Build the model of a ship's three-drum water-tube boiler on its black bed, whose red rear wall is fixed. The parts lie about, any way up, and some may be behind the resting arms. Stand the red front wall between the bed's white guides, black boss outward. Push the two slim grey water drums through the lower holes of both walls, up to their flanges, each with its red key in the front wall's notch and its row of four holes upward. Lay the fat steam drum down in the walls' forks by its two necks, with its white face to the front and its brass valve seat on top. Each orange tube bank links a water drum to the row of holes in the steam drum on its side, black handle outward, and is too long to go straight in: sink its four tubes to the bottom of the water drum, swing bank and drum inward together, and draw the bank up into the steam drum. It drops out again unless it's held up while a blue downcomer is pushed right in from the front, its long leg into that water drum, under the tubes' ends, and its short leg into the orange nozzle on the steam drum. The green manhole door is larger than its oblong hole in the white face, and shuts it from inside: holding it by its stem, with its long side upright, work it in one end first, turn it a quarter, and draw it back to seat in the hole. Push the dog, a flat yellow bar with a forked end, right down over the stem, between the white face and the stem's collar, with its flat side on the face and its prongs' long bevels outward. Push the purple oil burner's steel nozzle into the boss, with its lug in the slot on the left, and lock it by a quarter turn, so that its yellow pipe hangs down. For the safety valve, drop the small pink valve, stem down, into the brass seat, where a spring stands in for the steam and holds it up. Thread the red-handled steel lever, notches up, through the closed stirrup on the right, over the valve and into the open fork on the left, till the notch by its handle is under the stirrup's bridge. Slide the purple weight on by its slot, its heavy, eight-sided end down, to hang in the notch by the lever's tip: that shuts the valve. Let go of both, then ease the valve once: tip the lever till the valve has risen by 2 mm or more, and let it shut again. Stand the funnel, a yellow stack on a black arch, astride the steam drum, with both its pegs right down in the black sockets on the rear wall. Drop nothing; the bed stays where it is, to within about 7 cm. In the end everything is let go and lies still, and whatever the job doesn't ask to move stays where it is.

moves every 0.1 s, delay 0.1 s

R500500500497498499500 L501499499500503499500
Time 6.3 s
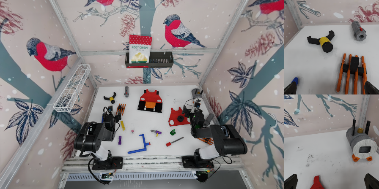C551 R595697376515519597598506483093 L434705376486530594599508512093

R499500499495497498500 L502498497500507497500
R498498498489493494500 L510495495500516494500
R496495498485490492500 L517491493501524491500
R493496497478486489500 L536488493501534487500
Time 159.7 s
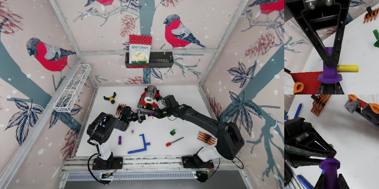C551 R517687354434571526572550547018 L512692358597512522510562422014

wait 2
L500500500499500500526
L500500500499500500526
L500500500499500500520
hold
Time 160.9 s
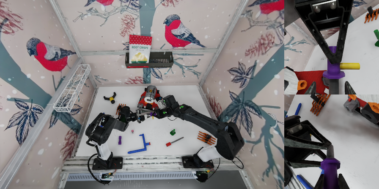C551 R517688354434571526573550547018 L509691358597511523511563423038

L472502489497501500500
L480505489495501500500
L482508494488496498500
L479507500481491496500
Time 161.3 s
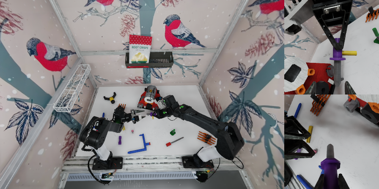C551 R517688354434571526573550547018 L500689356596510526514562423038

R498498501500504504490 L464512516472484493516
R497498502501508507490 L453516532467478491516
R493498504503517514490 L448523540465476491515
R489494505506524520490 L452529539466478491507
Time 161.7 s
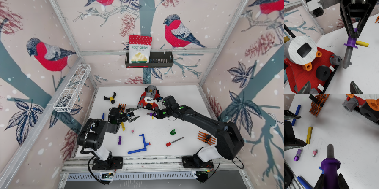C551 R517690353434570528574553543018 L489690362591511539531544416054

R484488510510532527490 L461530533469482491500
R481482517513538533490 L467526530473485492500
R481481523514543537490 L476520521478489494500
R483479527515546539490 L483516516482491495500
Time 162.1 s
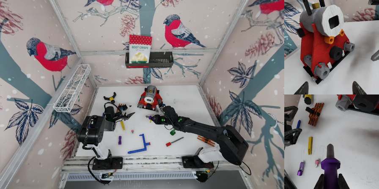C551 R514696350433561543574562528018 L478695372584516552548521415059

R485481530515549541490 L490515509487495497500
R489486529515550542490 L494514505490497498500
R495489527515551543490 L496513504493498499500
R499490525515551544490 L497512504494498500500
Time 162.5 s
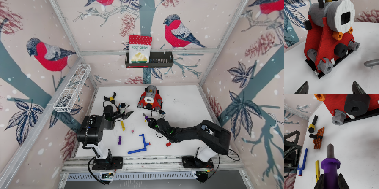C551 R505704353445537575561579506018 L474696375581518555554510417059

R503490522515550544490 L497512504495499500500
R502488521515549544490 L497511504495499500500
R506491516514544541490 L497511504495499500500
R510498510511540536490 L497511503495499500500
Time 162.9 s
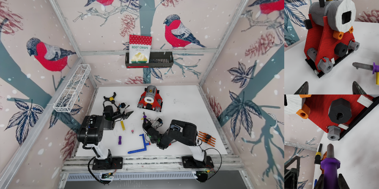C551 R500710359473513595534594496018 L474696375581519555555509417059

R514504506508533528490 L497510503495499500500
R513508502505528522490 L497510503496499500500
R513506504503520515490 L497510503496499500500
R513505506502514509490 L497510504496499500500
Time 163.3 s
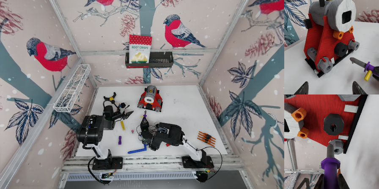C551 R500712362501501600507600499018 L474696375581519555555509417059

R512504509501509505490 L497510504496499500500
R511504512500506502490 L497510504496499500500
R509505509500504500490 L497510503496499500500
R507505506499503499490 L497510503496499500500
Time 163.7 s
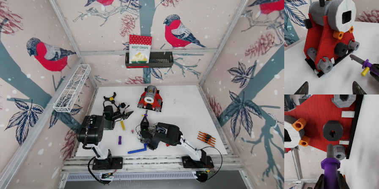C551 R502712364508499600499600501018 L474697375581519555555509417059

R503506502 L498508503497499500500
R502506501 L498507503
R502506501 L498507503
R502506501499501497490 L498506502
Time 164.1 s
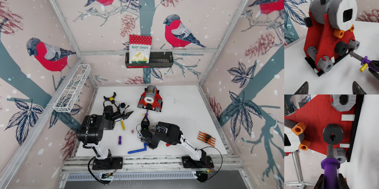C551 R503711365510499600498600501018 L474697375581520555555508417059

R502506500499501497490 L498505502
R501505500499501497490 L498505502
R501505500499501497490 L498505502
R501505500499501497490 L498505502
R502506500499501497490 L498504502
R502506500499501497490 L499503502
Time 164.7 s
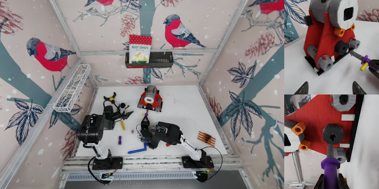C551 R503711365510499600498600501018 L474698375581520555555507417059

R502505500499501497490
R502504500499501497490
R501504500
R501504500
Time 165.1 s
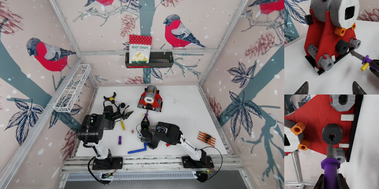C551 R503712365510499600498600501018 L473699376581520556556507417059

R501504500
R502504500
R502504500
R502504500
R502504500
R502504500
R502504500
R501503500
hold
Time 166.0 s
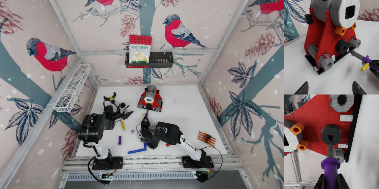C551 R503713365510500599500600500018 L473699376580521556556506417059

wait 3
R502499505
R503499509501499501490
R504500514
R504500516
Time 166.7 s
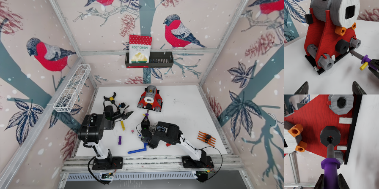C551 R504713366512500599501600500018 L473699376580521556556506417059

R501499514501497502490
R499498512501496502490
R497498507501496502490
R496498504501497502490
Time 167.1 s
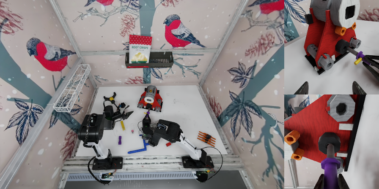C551 R507714370513500599501600500018 L473699376580521556556506417059

R495498502501497502490
R495498501501497502490
R496498501500497502490
R496498500500497502490
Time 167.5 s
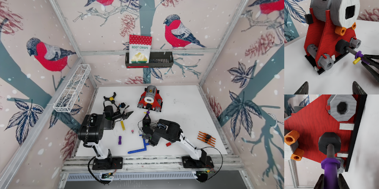C551 R507713371512500599501600500018 L473699376580521556556506417059

R496498500500497502490
R497497500501498503490
R497497500501498503490
R497497500501498503490
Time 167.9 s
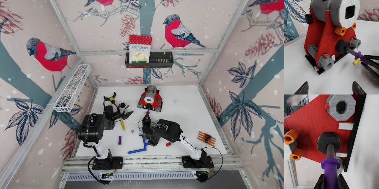C551 R506714371512500599502600500018 L473699376580521556556506417059

R497497500501498503490
R497497500501498503490
R497497500501498503490
R497497500501498503490
R498497500501498503490
R498497500
R499498500
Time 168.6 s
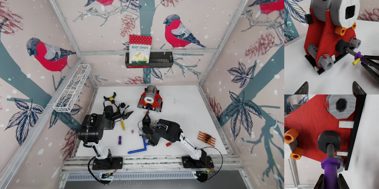C551 R506714371510500599500600500018 L473699376580521556556506417059

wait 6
R500499500
hold
hold
hold
hold
hold
R500499503
R501499506
R501499507
